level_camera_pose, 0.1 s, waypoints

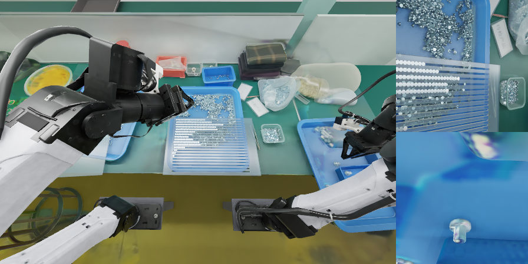R 519 496 136, 0 94 -35, 100 4 9, 27. L -47 334 226, 55 68 48, 77 -64 3, 62. Camera 559, 0 91 41, 100 0 0
R630624284500594465600504509027 L488583307555568548577436503062

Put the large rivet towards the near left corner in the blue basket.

R631623285503592462600500508028 L488583307556568547576435503062
